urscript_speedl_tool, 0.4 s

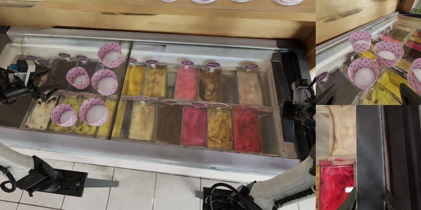R 478 702 285, 14 86 50, 99 -7 -16, 36. L -441 591 386, 78 32 54, 57 0 -82, 93. Camera 730, -5 91 41, 100 5 0

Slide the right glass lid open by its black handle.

speedl(in_tool([-0.003, -0.137, -0.001, 0.01, -0.01, 0.01]), a=5) # right
rq_move(177) # right
speedl(in_tool([0.000, 0.000, 0.000, 0.00, 0.00, 0.00]), a=5) # left
rq_move(0) # left
